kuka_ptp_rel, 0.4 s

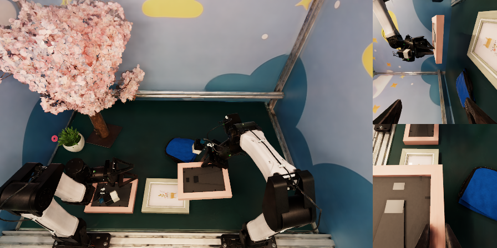R joints 11 88 69 -65 -40 -76, 257 -145 161, -5 65 -76, 100 2 -5, 21. L joints -2 94 11 89 82 84, 219 132 155, 11 -99 0, -1 0 -100, 83. Camera -130 -75 868, 64 0 -77, 1 -100 0

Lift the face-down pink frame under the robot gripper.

R: PTP_REL {A1 8.16, A2 2.12, A3 4.67, A4 4.05, A5 2.34, A6 9.96}
R: GRIP(0.0)
L: GRIP(83.3)
